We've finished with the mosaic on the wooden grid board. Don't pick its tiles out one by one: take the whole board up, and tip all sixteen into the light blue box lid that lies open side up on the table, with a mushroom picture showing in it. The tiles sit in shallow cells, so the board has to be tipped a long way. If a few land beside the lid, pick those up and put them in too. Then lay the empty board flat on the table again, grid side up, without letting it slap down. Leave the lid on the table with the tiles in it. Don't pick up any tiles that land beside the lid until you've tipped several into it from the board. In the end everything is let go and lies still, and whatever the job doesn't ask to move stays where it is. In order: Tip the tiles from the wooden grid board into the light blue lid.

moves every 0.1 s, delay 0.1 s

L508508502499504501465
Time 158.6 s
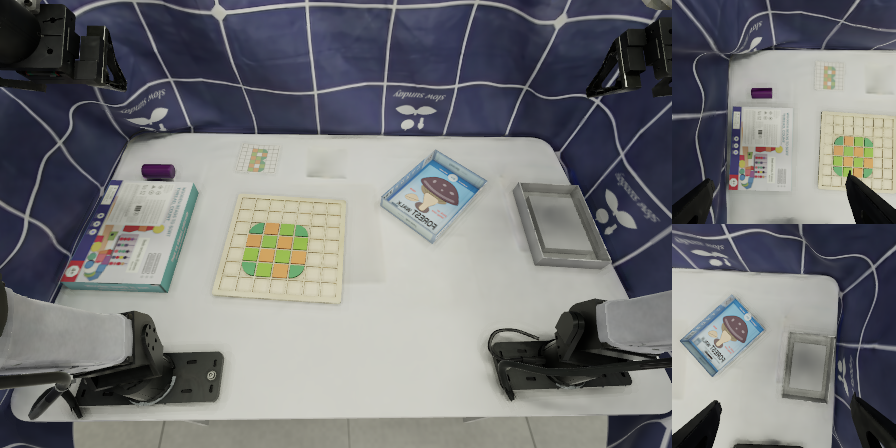C556 R599574348496589545600501507092 L425571343499588547600501501092

L516515504498507502465
L524522506498511503484
L528523507499513505500
L523517504500512505500
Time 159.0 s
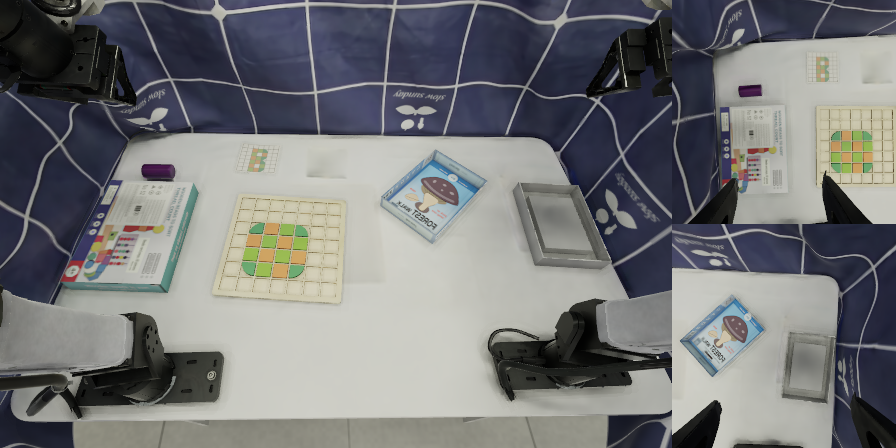C556 R599574348496589545600501507092 L431578345503590543600501492058

L523516504500512505500
L524517506500514506500
L524519505500514505500
L525522506499515506500
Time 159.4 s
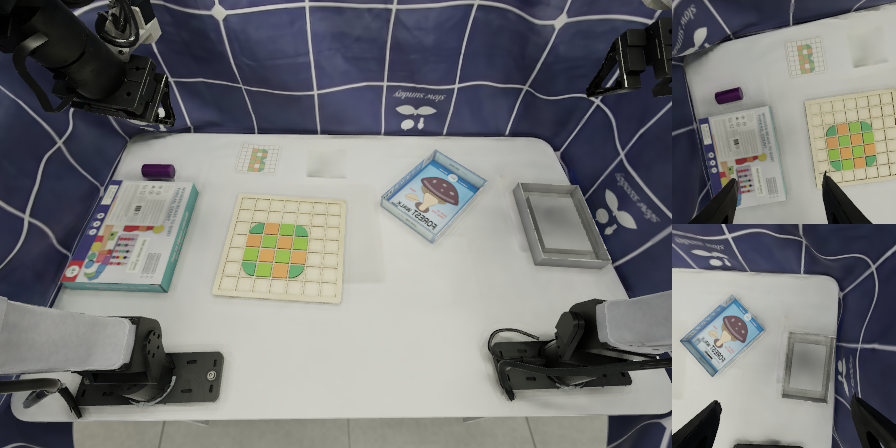C556 R599574348496589545600501507092 L440586347505592539597504477058

L526525507498516506500
L523522507498515505500
L523525507497516506500
L525526508497517506500
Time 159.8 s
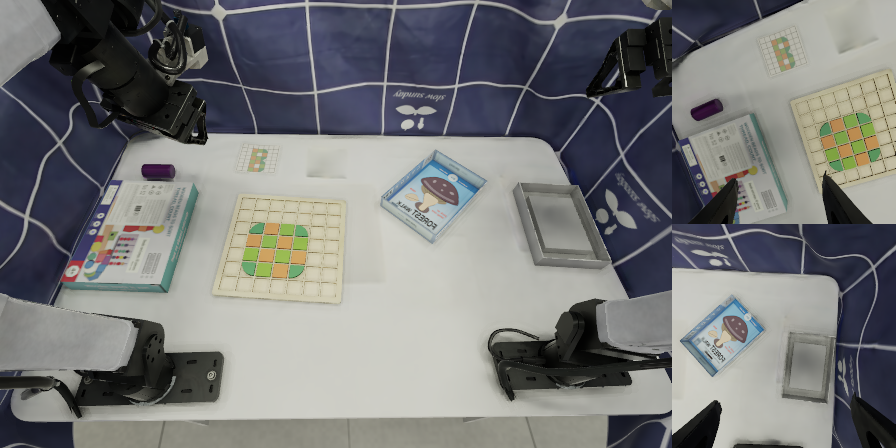C556 R599574348496589545600501507092 L449594349507593535592507461058

L521522507498515505500
L521524507497516505500
L523525508498519506500
L520520506498516505500
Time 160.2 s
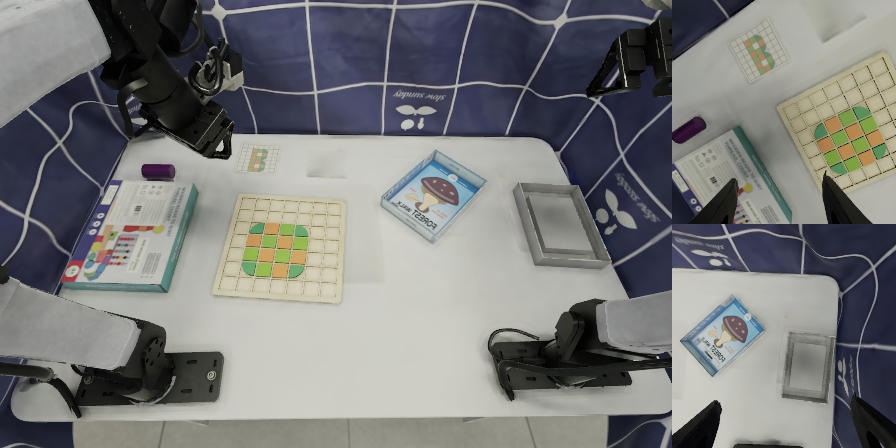C556 R599574348496589545600501507092 L456602351509595530584509446058

L520523505497517506500
L522523508498519506500
L525528508497523506500
L525531507495524507500
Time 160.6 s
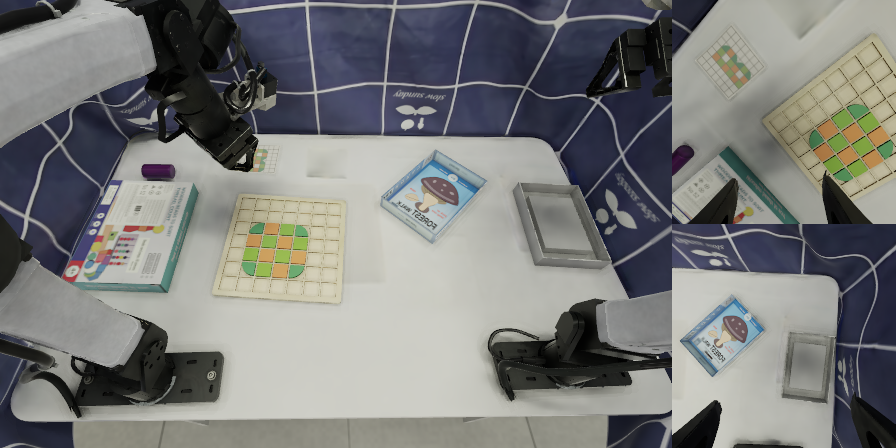C556 R599574348496589545600501507092 L464610352509597524572511431058

L523529506495525507500
L524527508496525506500
L523521510498526505500
L522517512499526505500
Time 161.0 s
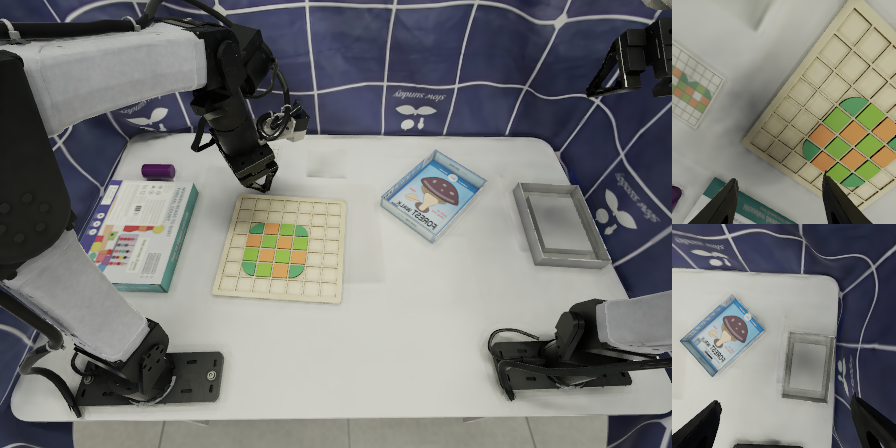C556 R599574348496589545600501507092 L470623352506599512552507415058

L522513515500526504500
L521512516500526504500
L519512514500526504500
L517512513499526504500
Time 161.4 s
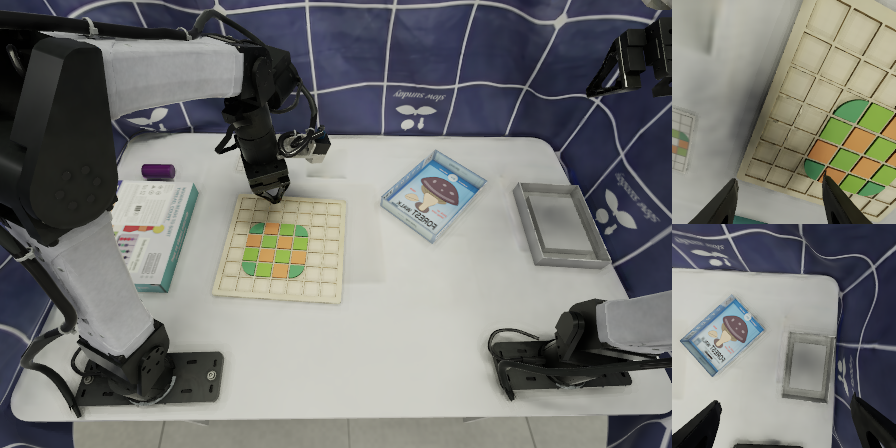C556 R599574348496589545600501507092 L476631353503600505529504404058

L512505511500519503500
L511504511500519502500
L510503510501519502500
L511503510501518502500
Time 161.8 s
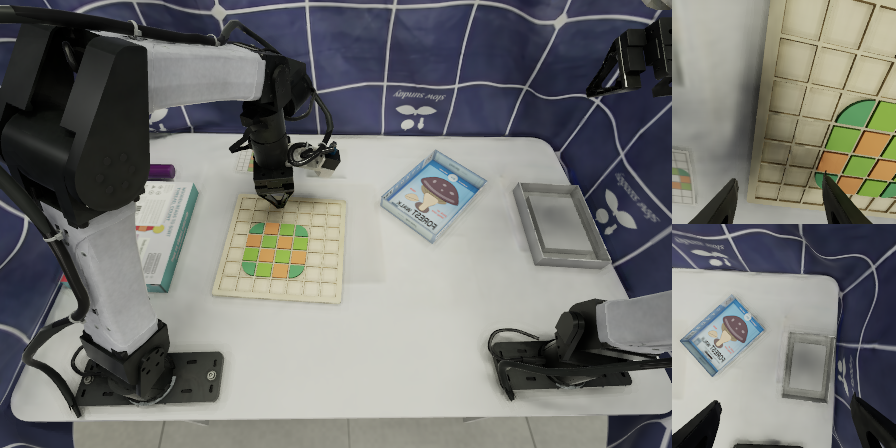C556 R599574348496589545600501507092 L478635354499600501510501400058

L509504508501513502500
L509503509502508501500
L508503509502505500500
L508503509502504499500
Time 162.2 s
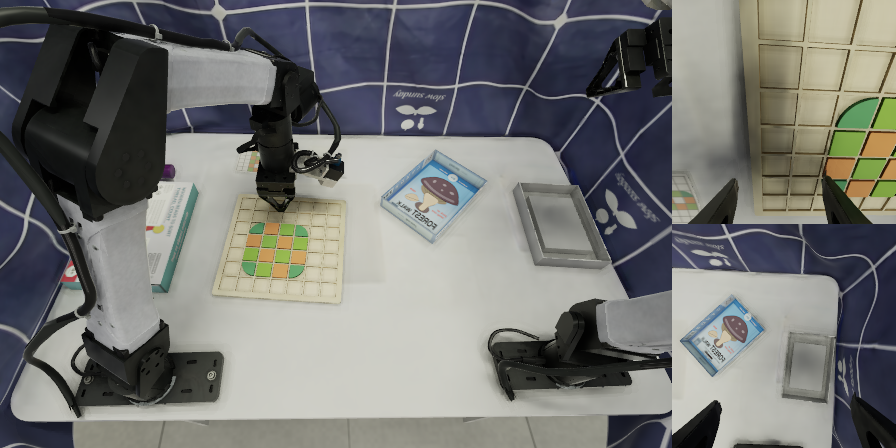C556 R599574348496589545600501507092 L479638354496600498498498400058

L508504509502504499500
L508502509503504499500
L508500508503503499500
L507499508503502499500
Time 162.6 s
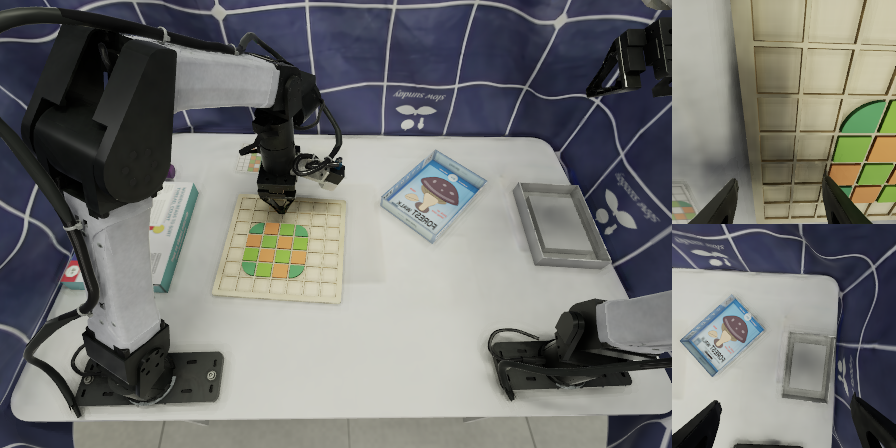C556 R599574348496589545600501507092 L480640354496600498496498400058

L506499507
L506499507
L506499507
L505499506
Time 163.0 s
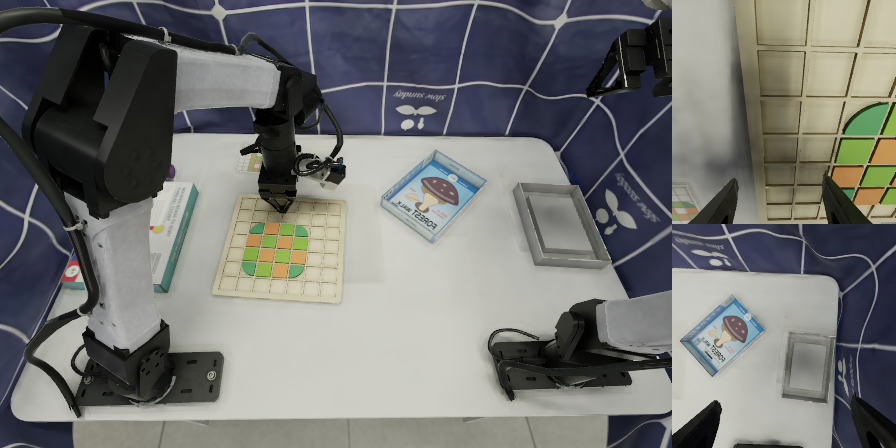C556 R599574348496589545600501507092 L480640355496600499495499400058

L505498505
L503497505
L502497503
L501498502
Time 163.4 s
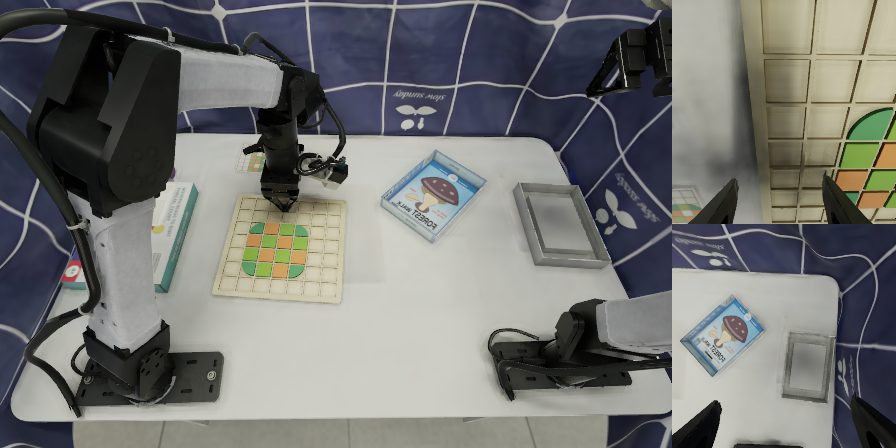C556 R599574348496589545600501507092 L481640356497600500494500400058

hold
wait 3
L503504499
L506507499499501500500
L505507498
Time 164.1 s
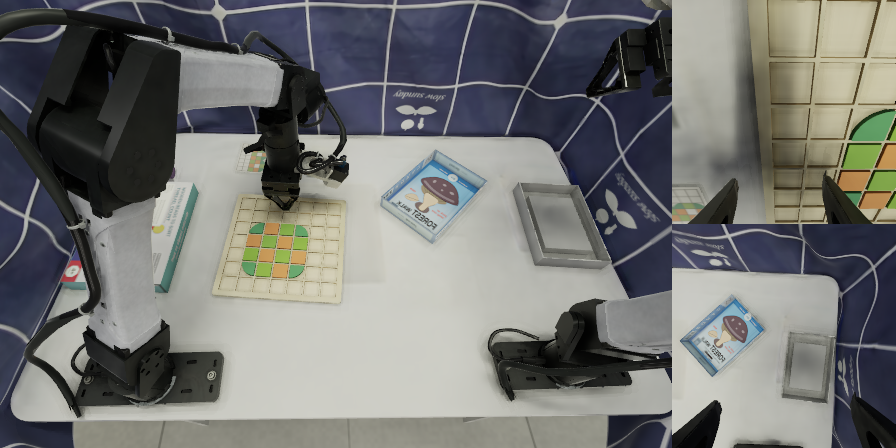C556 R599574348496589545600501507092 L482640357497600501494501400058

L504508498
L503507499
L503508498
L501509497
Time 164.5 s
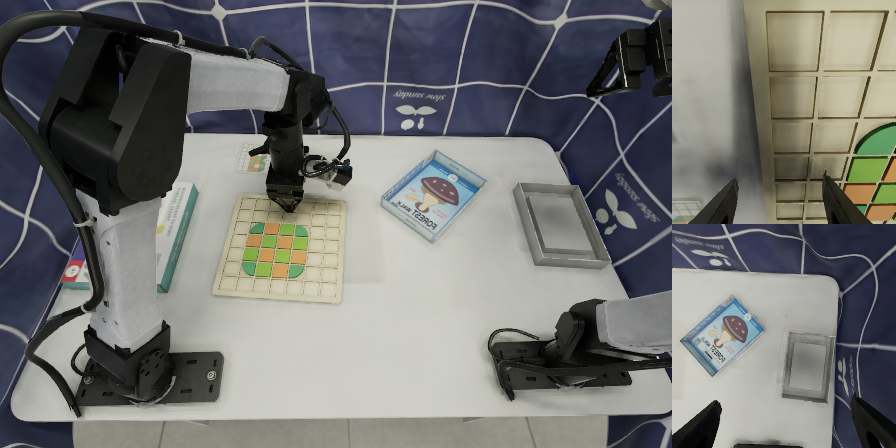C556 R599574348496589545600501507092 L484642357497600501493501400058

L500510496
L498510495
L498511494
L497509493
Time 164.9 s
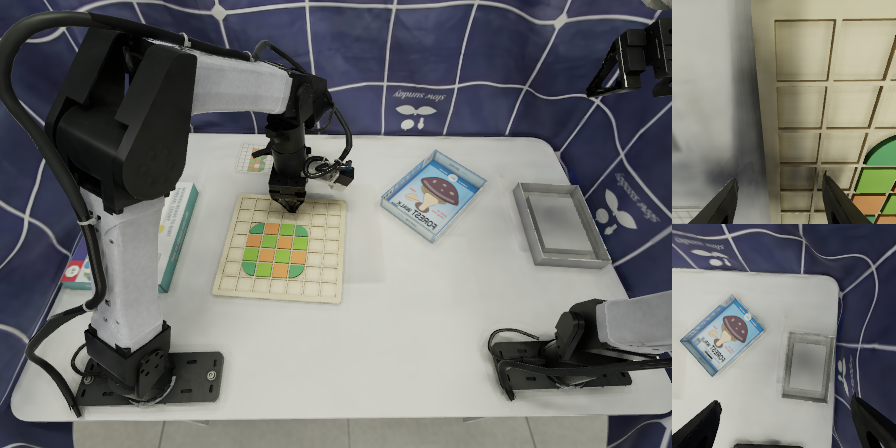C556 R599574348496589545600501507092 L485643358498600502492502400058

L496509491497500501500
L496507491497500501500
L496507490497500501500
L496508490497500501500
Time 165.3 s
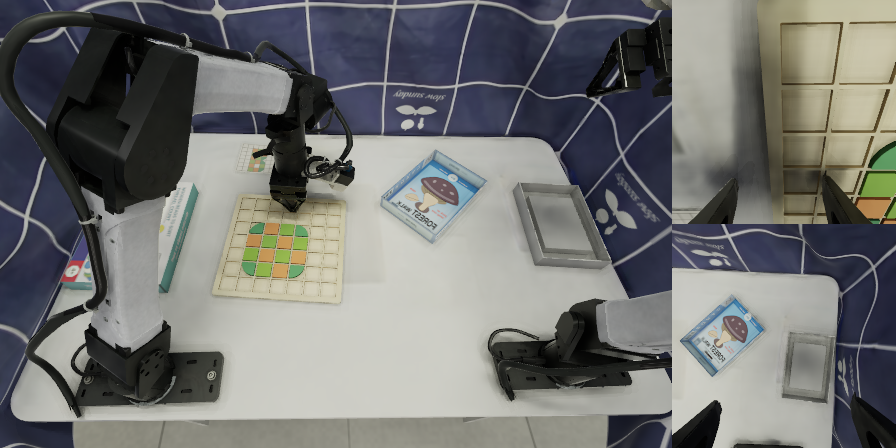C556 R599574348496589545600501507092 L485644358498600503492503400058

L496508490497499501500
L497506492497499501500
L498503495
L499502496
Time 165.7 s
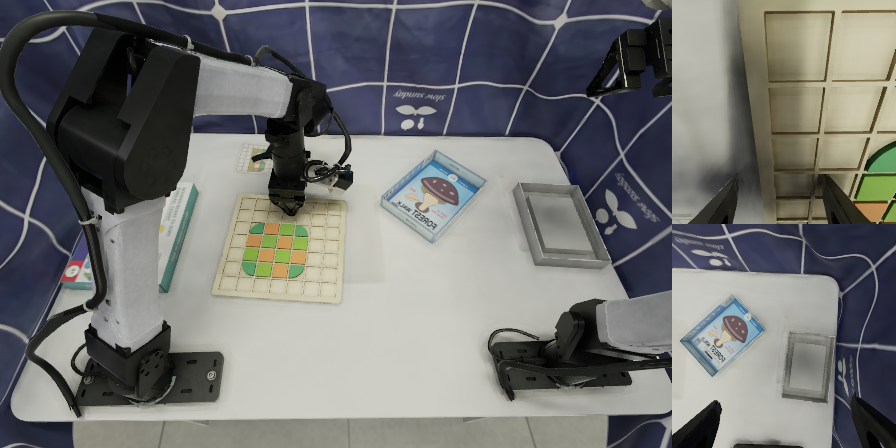C556 R599574348496589545600501507092 L484645357497600501492501400058

L499502496
L499502496
L499502496
L499502496499500500460
L499502496499500500460
L499501502501500500462
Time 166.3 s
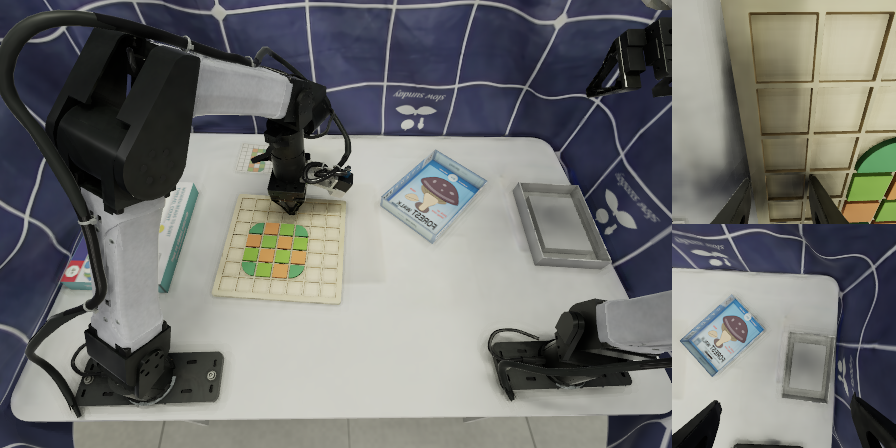C556 R599574348496589545600501507092 L484645355497600499492499400039

L499501503501500500462
L499501502501500500462
L499501502
L499501503
L499501503
L499501503
L499501503
L499501503
L499501503
L499501503
L500493501
L500485500
L501469500505500500490
L502454502510500499490
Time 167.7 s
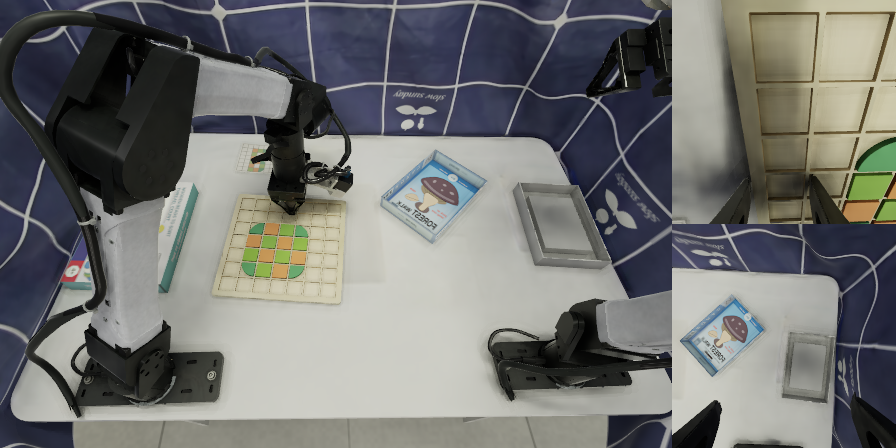C556 R599574348496589545600501507092 L484645355497600498492498400040

L512438507516505498490
L520427511521508496490
L529427512522513495490
L536429516523517493490
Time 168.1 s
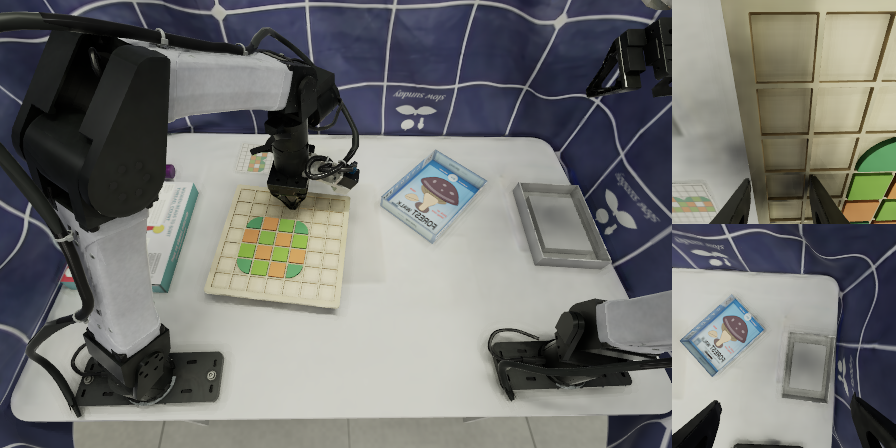C556 R599574348496589545600501507092 L487634352496600506486506401040

L540432516522520493490
L542434514521521493490
L545435513521522492490
L547434512521522491490
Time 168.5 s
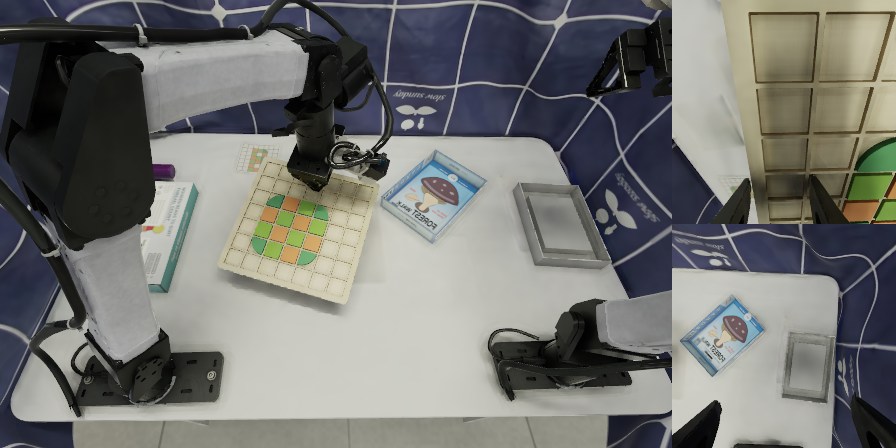C556 R599574348496589545600501507092 L500621353504598521468521408040

L549434512521522489490
L552434513522522488490
L549439512520520488490
L546444511518519489490
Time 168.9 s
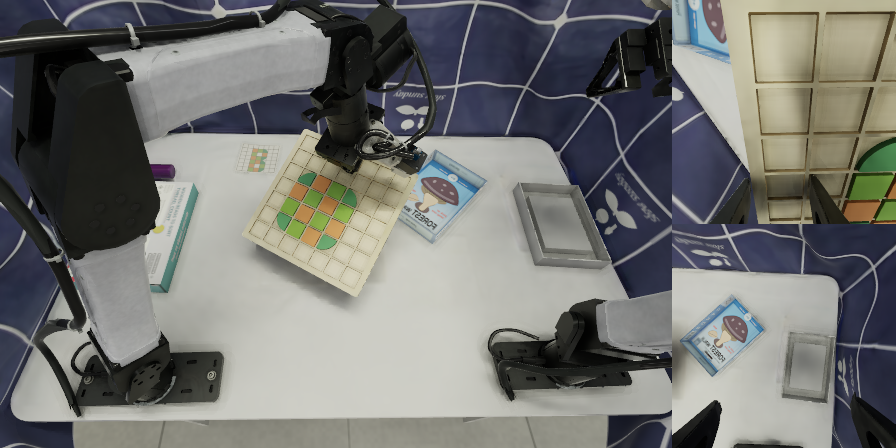C556 R599574348496589545600501507092 L515610353518593532450537421040

L538454511515516490490
L539460510513516490490
L542463508512517490490
L539464507511516490490
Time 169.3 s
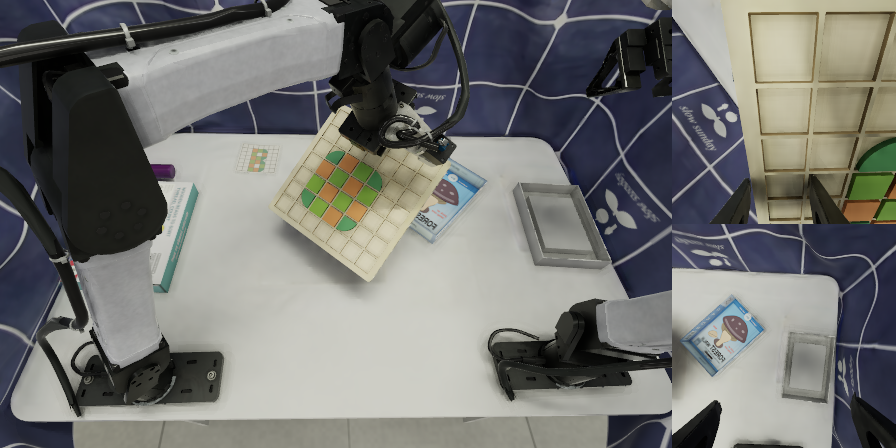C556 R599574348496589545600501507092 L527601355531587539442549435040

L541462506511517488490
L544461506512518487490
L538463505511516488490
L539464503510518487490
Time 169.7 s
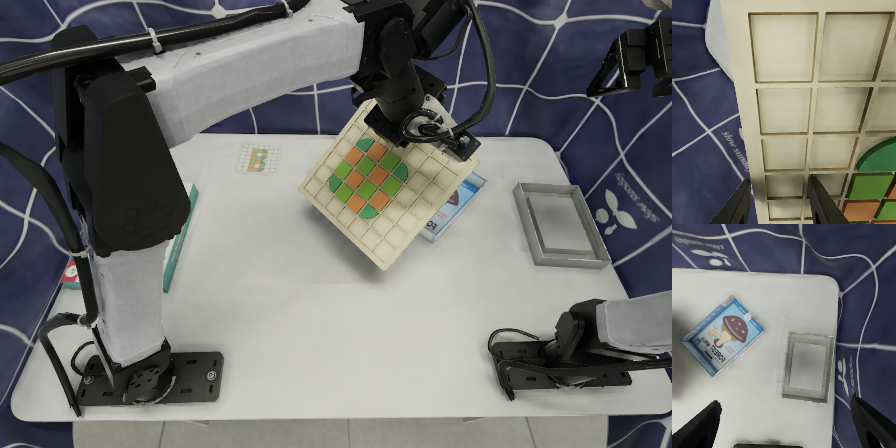C556 R599574348496589545600501507092 L538597356544581539438559448040

L542461504510519485490
L534463505509515487490
L534463502509517486490
L538460501510520484490
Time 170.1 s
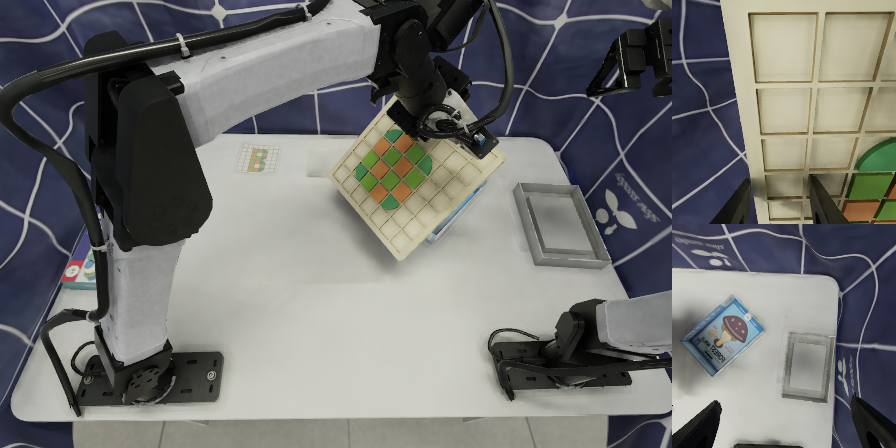C556 R599574348496589545600501507092 L548594357556575535436566461040

L542457503510523481490
L540458501510523481490
L527462500508518485490
L523462500507518485490
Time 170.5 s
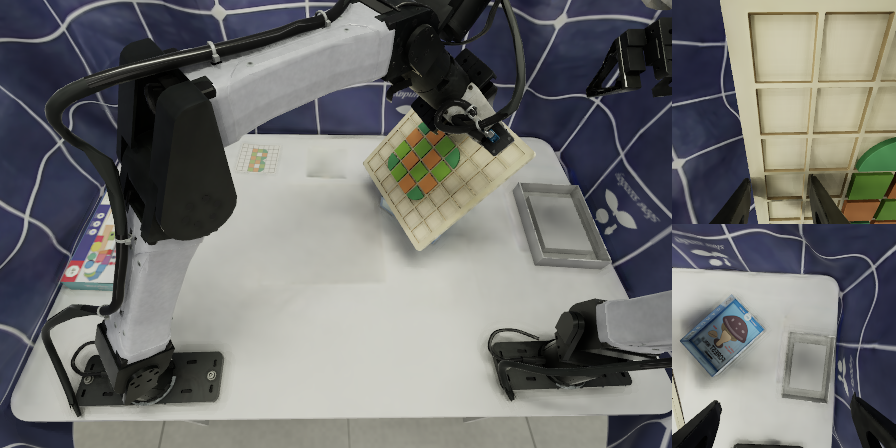C556 R599574348496589545600501507092 L560591357571565526440576476040

L521459502507517484490
L518460504507515484490
L514462506507515484490
L511462506506516484490
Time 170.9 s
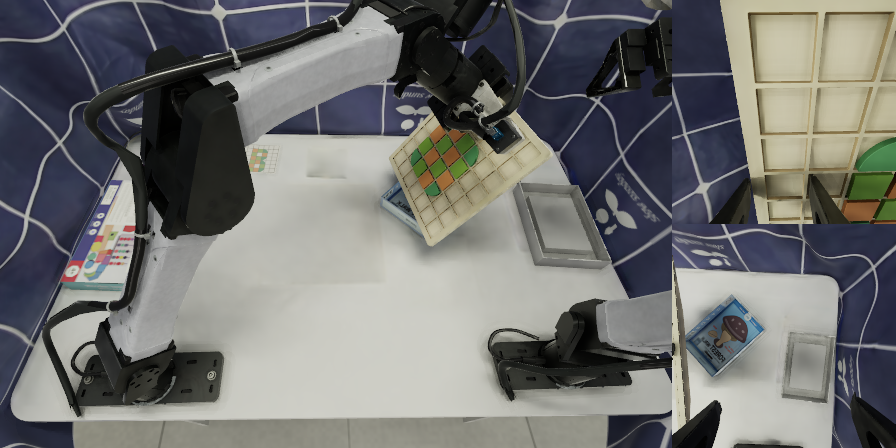C556 R599574348496589545600501507092 L566589356580558516444582486040

L510462506506515484490
L506464504506512486490
L505462503506514484490
L505460503505518481490
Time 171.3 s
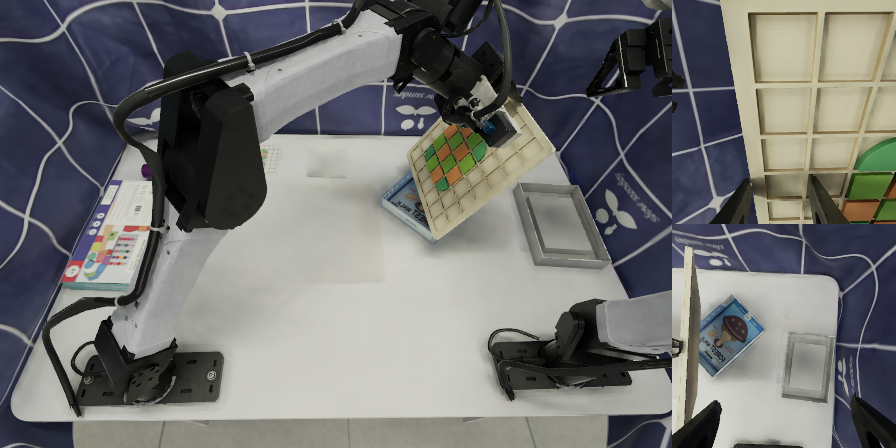C556 R599574348496589545600501507092 L569587357586550506450586492040

L502461504505519480490
L497465503504519481490
L495466500504516484490
L495465498504514485490
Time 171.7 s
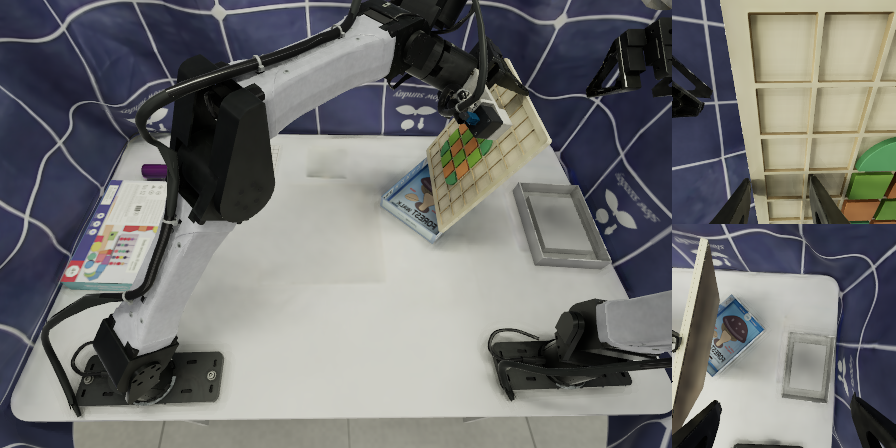C556 R599574348496589545600501507092 L570586358592538492461592497040

L496464497505510487490
L496465498505507490490
L495469500505505492490
L495471503505503493490
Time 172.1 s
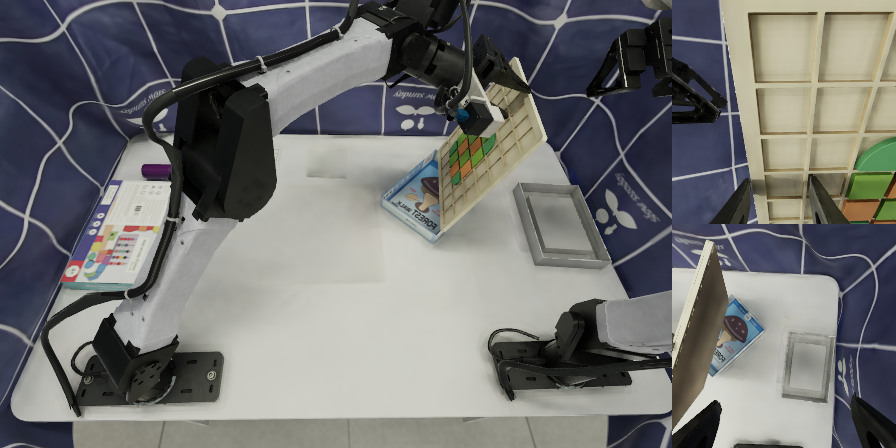C556 R599574348496589545600501507092 L570584357593532484467594499040

L495472504505502493490
L495473505505502493490
L496476504505501494490
L498482502504501496490
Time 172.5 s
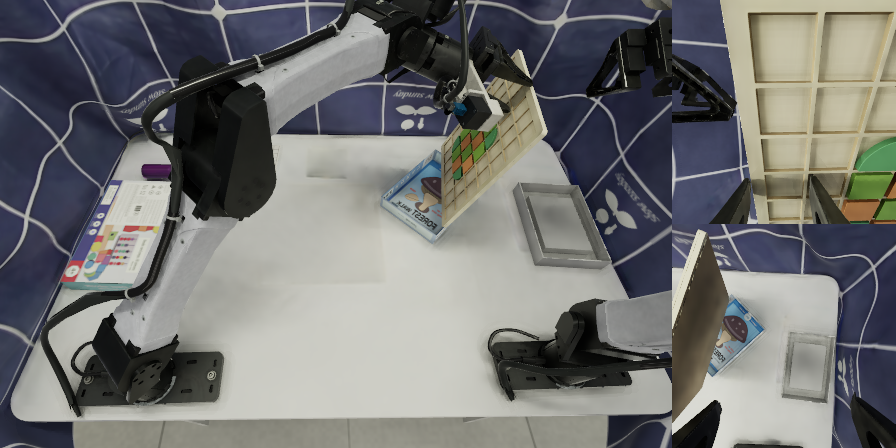C556 R599574348496589545600501507092 L570580358594529483471596501040

L499490499502501498490
L500494498
hold
hold
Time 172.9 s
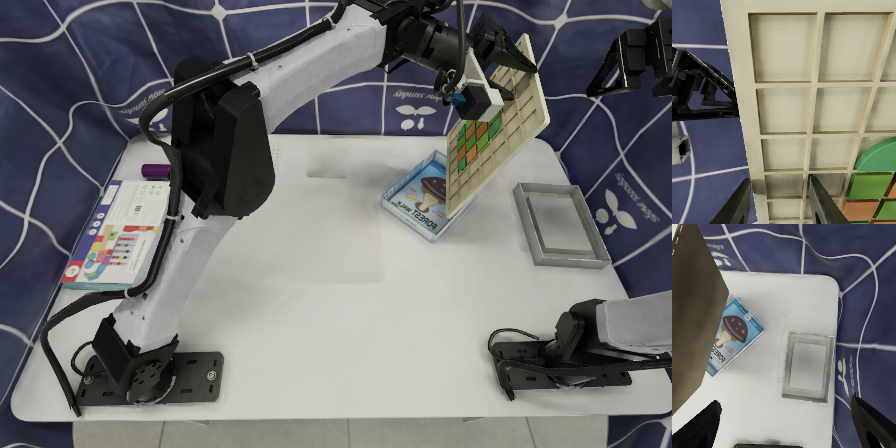C556 R599574348496589545600501507092 L569577358595527483474596504040

hold
L498501500499499497490
L496502499499499493490
L490512496495499489490
L483511491491500485490
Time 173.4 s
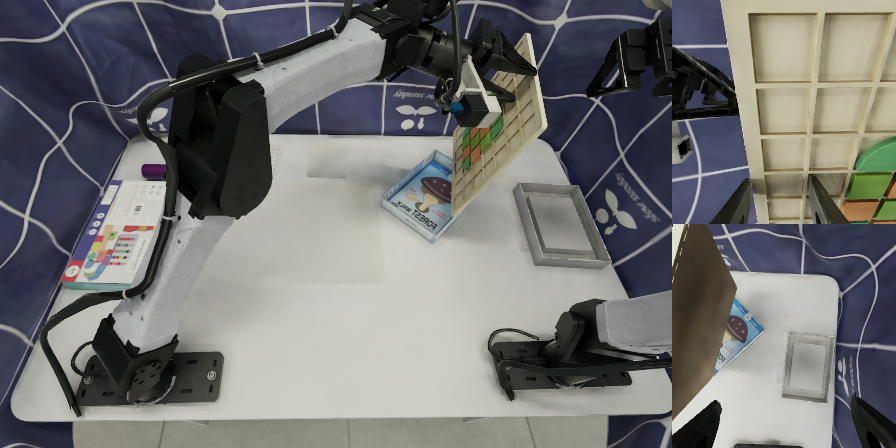C556 R599574348496589545600501507092 L571579359597520483481598508040

L475503491489500483490
L471499493485501484490
L468495495485500485490
L467494497485499485490
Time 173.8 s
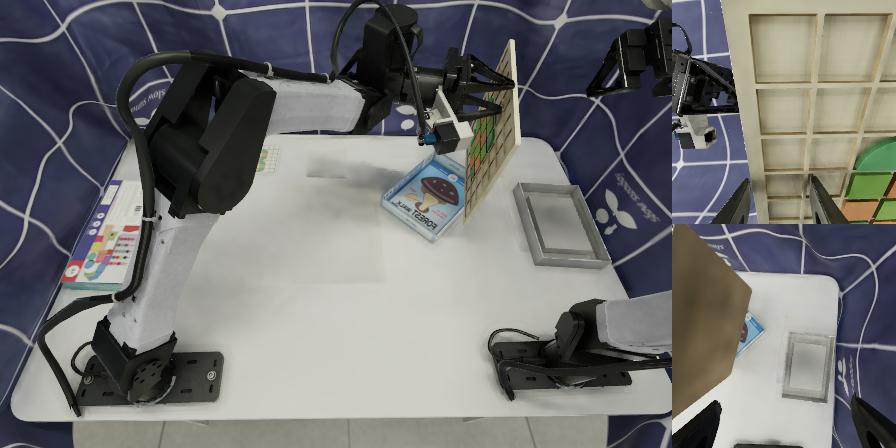C556 R599574348496589545600501507092 L565583358598495482507599510040

L468491496489496486490
L470490496493493487490
L473489496497489488490
L474482496501484487490
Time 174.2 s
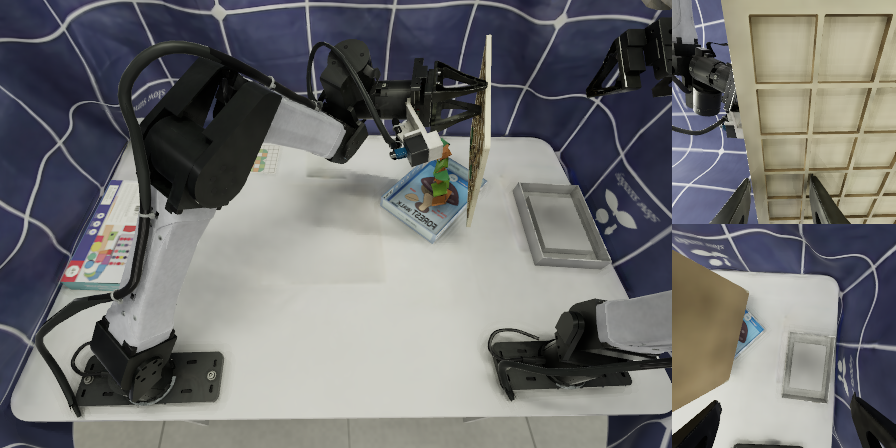C556 R599574348496589545600501507092 L555582355595477481525596511040

L475475494506481486490
L475471492510479484490
L479475493511480486490
L483481495509481488490
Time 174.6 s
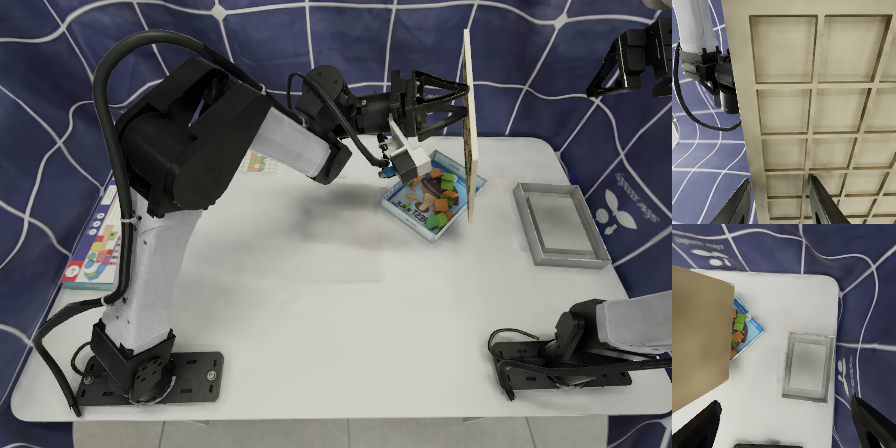C556 R599574348496589545600501507092 L548579351594468489534591523040

L488486497506484491490
L491486496505486492490
L498477498501490495490
L502467501498492498490
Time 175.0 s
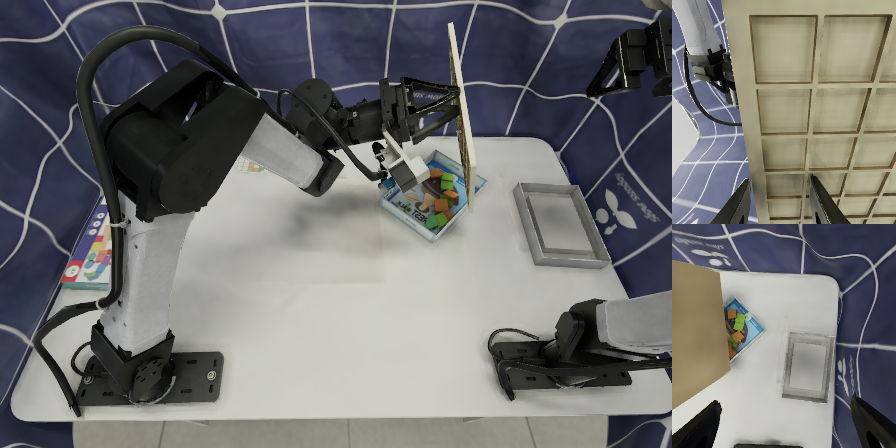C556 R599574348496589545600501507092 L545579349593464496535587533040

L510458505493494503490
L515450506492496505490
L518451505493496506490
L519458504494495506490
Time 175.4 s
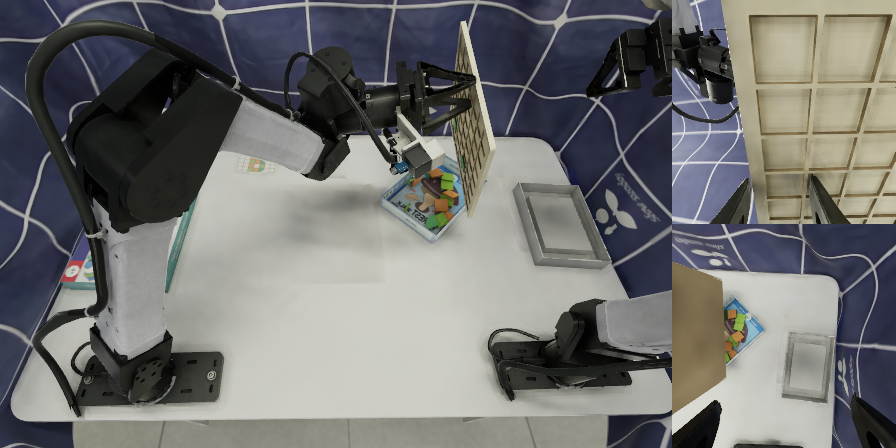C556 R599574348496589545600501507092 L550576352597477501522595520040

L519468504494495508490
L518475504495494508490
L511474502500494504490
L509473502501494503490
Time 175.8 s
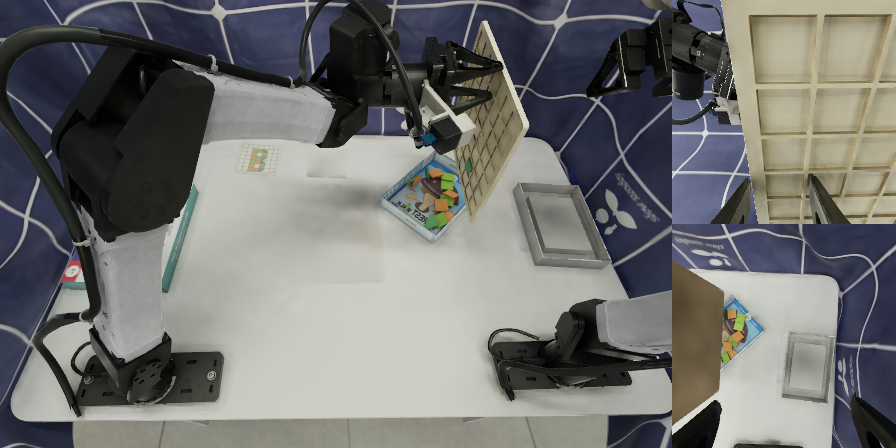C556 R599574348496589545600501507092 L558573354600494503506600506040

L509476502500494505490
L508476502501494504490
L507477501502494505490
L507482502500493508490
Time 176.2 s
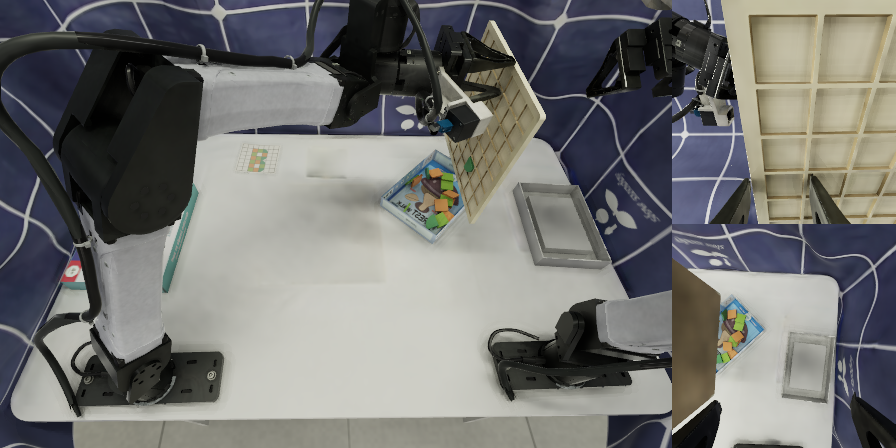C556 R599574348496589545600501507092 L561572355600504505496600501040

L505484501502494505490
L503484501503494506490
L502490501501494509490
L501492502501494511490
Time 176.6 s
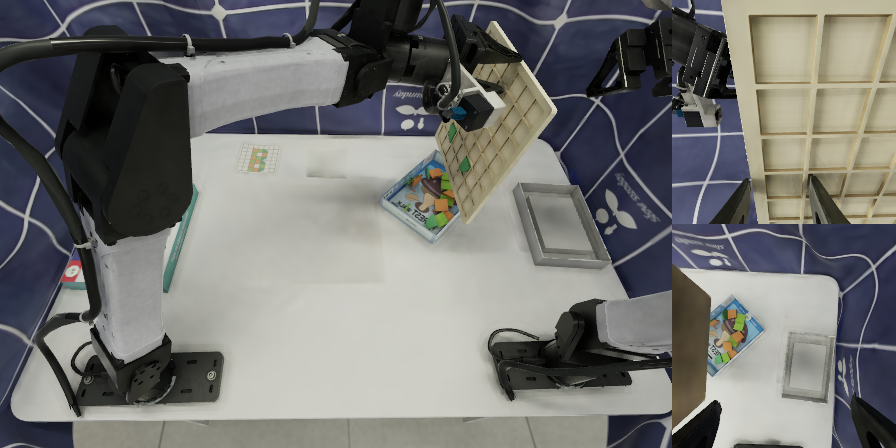C556 R599574348496589545600501507092 L562572355598517507483599496040

L502491502503494510490
L504495502504495508490
L506501503504496507490
L506505503503497505490
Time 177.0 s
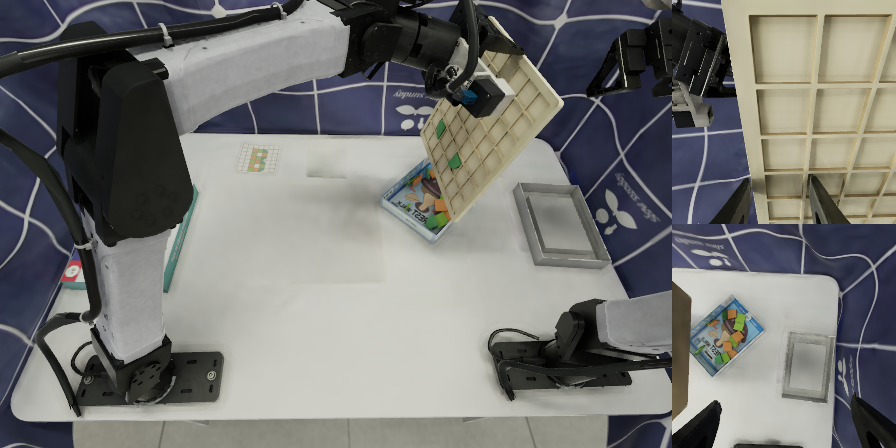C556 R599574348496589545600501507092 L561569355596528510473596494040

L506507504502497503490
L505506503502497502490
L505505502501497501490
L505504501
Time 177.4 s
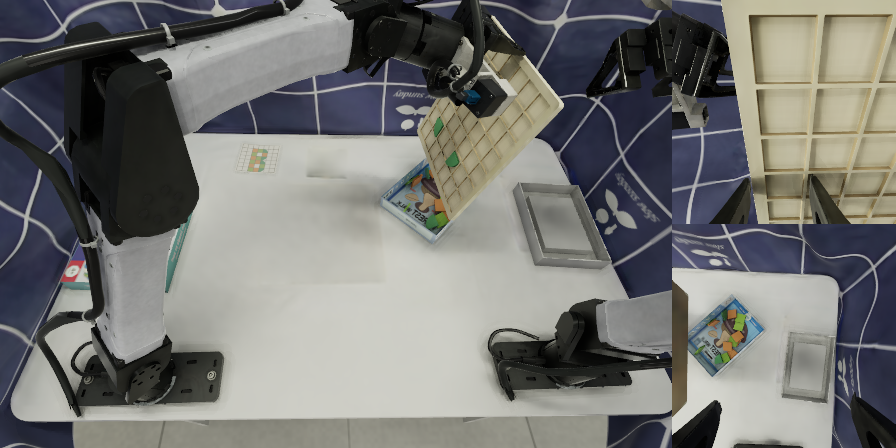C556 R599574348496589545600501507092 L561569356595530511470595495040

L504504501
L502503501
L501501502
hold
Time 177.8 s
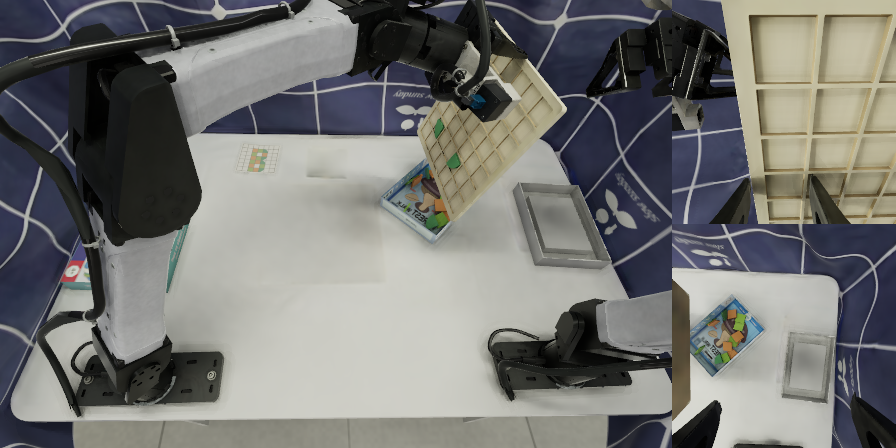C556 R599574348496589545600501507092 L562570356594531513469595496040

hold
hold
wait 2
L498500495502502498490
L495499491505504496490
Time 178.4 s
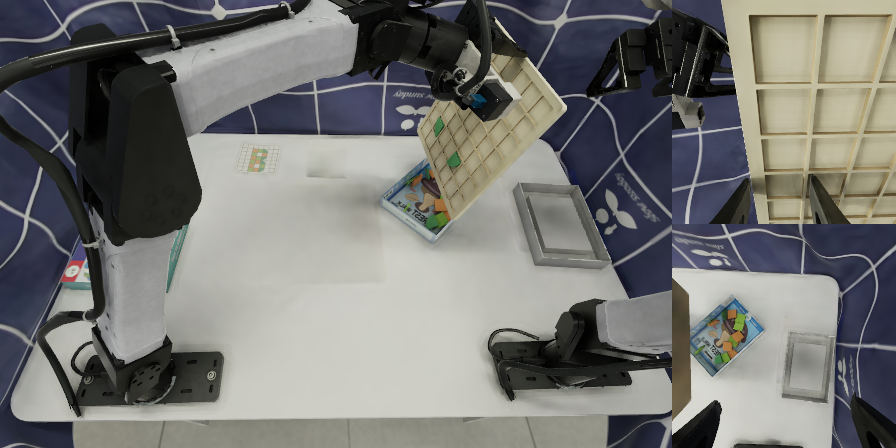C556 R599574348496589545600501507092 L562570356594530514470595497040

L493503483509507494490
L489500474512510493490
L488488469516511489490
L489479467519511487490
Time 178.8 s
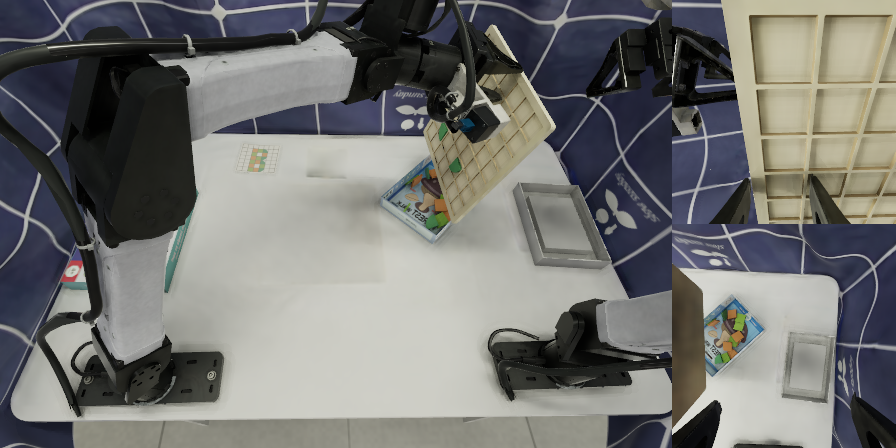C556 R599574348496589545600501507092 L563575355597522512477597506040

L490482467519511487490
L491490468518511488490
L490498471517509489490
L489501472517508489490
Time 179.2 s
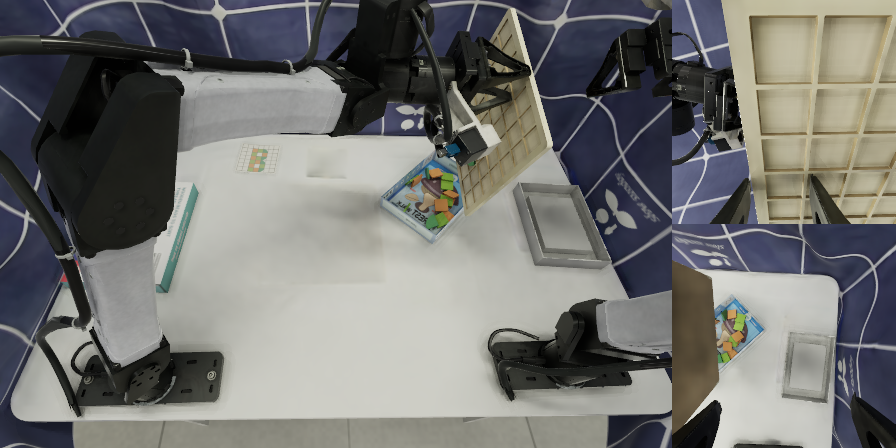C556 R599574348496589545600501507092 L562572348600503506496596527040

L485501473517507488490
L482502474518507488490
L479507476517505488490
L479511479515504490490
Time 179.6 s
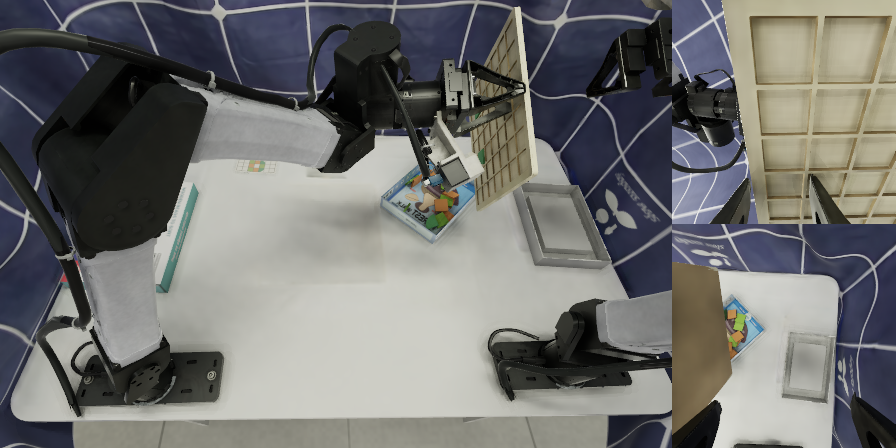C556 R599574348496589545600501507092 L559572341599484498515588545040

L484514487509502495490
L488518492507501497490
L489519495507500496490
L490522497506500496490
